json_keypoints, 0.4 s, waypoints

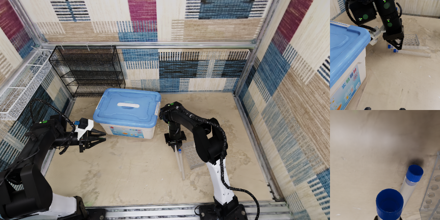R 290 -118 60, -33 -6 -94, 15 -99 1, 14. L 268 206 236, 22 -93 -31, -97 -23 1, 25. Camera -122 -53 886, 63 -2 -77, -3 -100 0
{"right": {"points": [329.5, -110.9, 172.7, 287.5, -101.2, 59.5, 292.5, -134.4, 59.8]}, "left": {"points": [241.7, 316.9, 274.0, 245.8, 200.8, 236.5, 289.2, 211.0, 236.3]}}

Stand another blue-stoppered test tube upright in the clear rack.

{"right": {"points": [326.7, -112.2, 186.5, 289.1, -107.5, 72.2, 292.1, -127.3, 72.2]}, "left": {"points": [241.9, 317.0, 274.1, 245.6, 200.8, 236.6, 289.8, 211.2, 236.3]}}
